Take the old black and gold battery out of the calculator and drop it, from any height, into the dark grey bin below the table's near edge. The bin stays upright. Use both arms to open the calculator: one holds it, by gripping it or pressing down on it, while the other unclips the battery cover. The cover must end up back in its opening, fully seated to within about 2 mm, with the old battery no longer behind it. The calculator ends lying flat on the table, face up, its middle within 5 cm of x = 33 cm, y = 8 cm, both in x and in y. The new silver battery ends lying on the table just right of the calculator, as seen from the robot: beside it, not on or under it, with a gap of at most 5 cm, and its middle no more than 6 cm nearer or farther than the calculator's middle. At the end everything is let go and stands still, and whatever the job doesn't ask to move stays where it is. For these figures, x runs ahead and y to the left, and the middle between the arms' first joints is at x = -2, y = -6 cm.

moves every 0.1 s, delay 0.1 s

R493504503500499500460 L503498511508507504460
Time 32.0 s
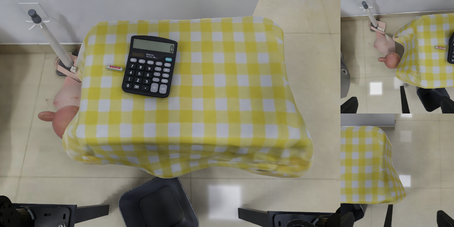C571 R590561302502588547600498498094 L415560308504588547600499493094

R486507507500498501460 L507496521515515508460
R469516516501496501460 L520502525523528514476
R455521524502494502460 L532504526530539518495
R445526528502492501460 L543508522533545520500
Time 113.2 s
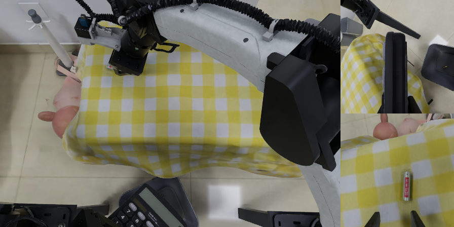C571 R470625324453588505520505598035 L484605233569573501440558445020

R492506507505501501500 L490520503503500508490
R494501505503500501500 L491518503503500508490
R497498504 L493512502502501506490
R500499502 L496506501501501504490
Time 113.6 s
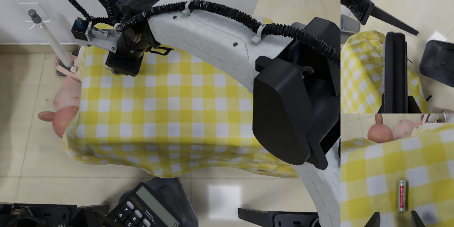C571 R467627326453588509521501598035 L482608234566575503437556446020

L498504501
L499502501
hold
hold
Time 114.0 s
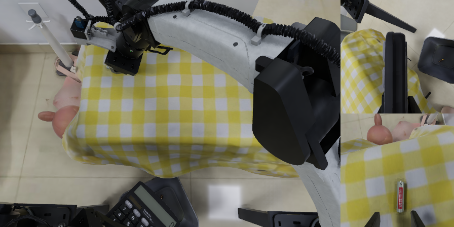C571 R467626326453588510521500598035 L481609234564577503435556448020

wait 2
R500503501499501500500
R500505502
R499510504500502500500
R498512506500503500500
R496513506500503500500
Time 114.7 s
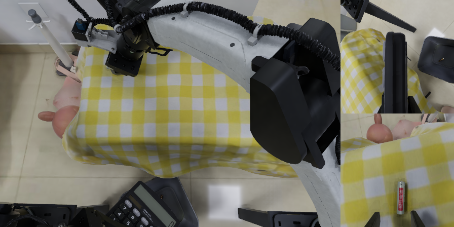C571 R467628326453588509521501598035 L481609234564577503435556448020

R495513506500503500500
R494510506
R494507506
R494503505502502501500
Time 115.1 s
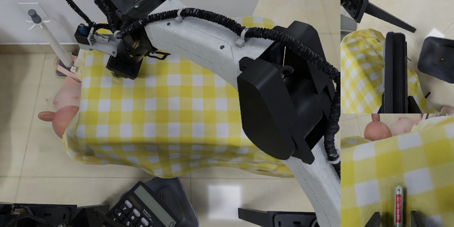C571 R466634327454588509523502597035 L481609234563577503435555448020

R495501505
R497500503
R497500502
R498500501
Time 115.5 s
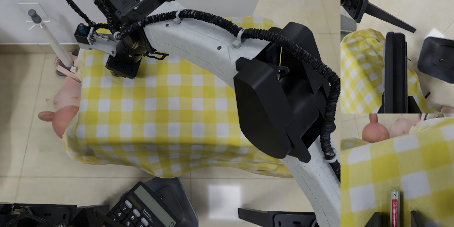C571 R466634328454588510524501597035 L481609234563577503435555448020

R498500501
R498500501
hold
hold
hold
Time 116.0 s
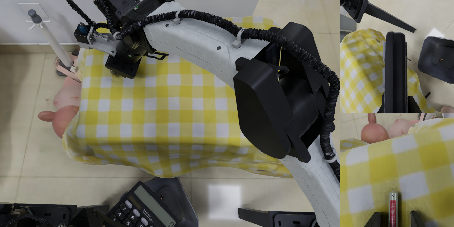C571 R465634329454588511524501597035 L481609234563577503435555448020

R499500499500500500470
R499500499500500500470
R500500499500500500487
hold
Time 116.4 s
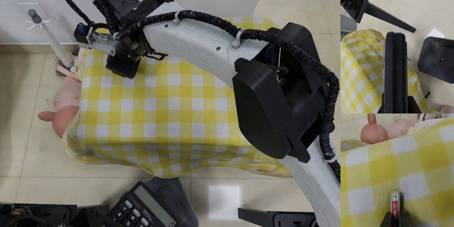C571 R465634329454588511525500597009 L481609234563577503435555448020

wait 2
R500496500
R501492499
R502483499498503500500
R503473499497505500500
R512470501495519498491
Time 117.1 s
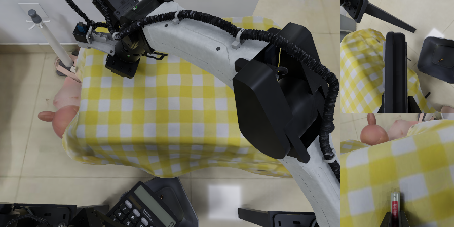C571 R465633329453588512526501597010 L481609234563577503435555448020

R523473501493532495490
R536478499492543492491
R543475498494549492491
R545473497497550493491
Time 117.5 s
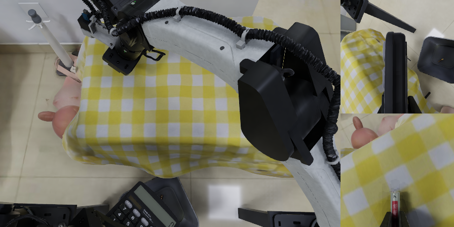C571 R468631330461590519552504585009 L481609234563577503435555448020

R545475497500550495491
R545480496502550497491
R546483496504550498491
R543484498507549500491
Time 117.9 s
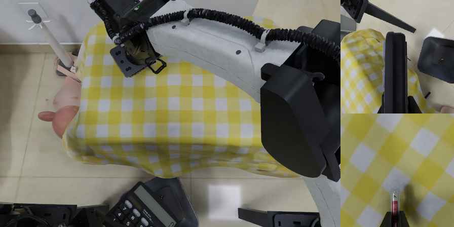C571 R479629328480593531585501552009 L481609234563577503435555448020

R540483500510548502491
R536485499511543504491
R532487498512538505491
R525486498511525503491
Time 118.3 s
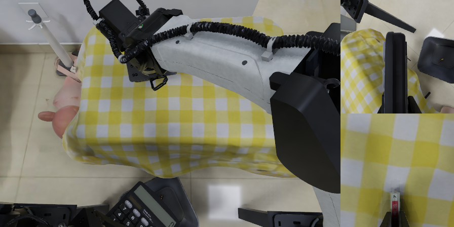C571 R490632326497592540599498512009 L481609234563577503435555448020

R519485500510515501491
R515484501507508500491
R512484502506505499491
R511483501504503499491
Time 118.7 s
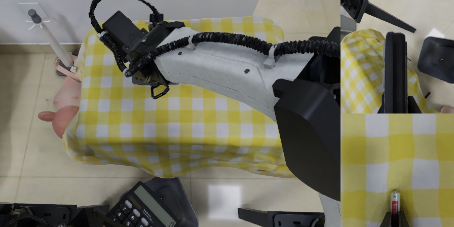C571 R493632325502589545600499497009 L481609234563577503435555448020

R511483501504502499491
R510484500503502499491
R510484500503502499491
R508484501503501499491
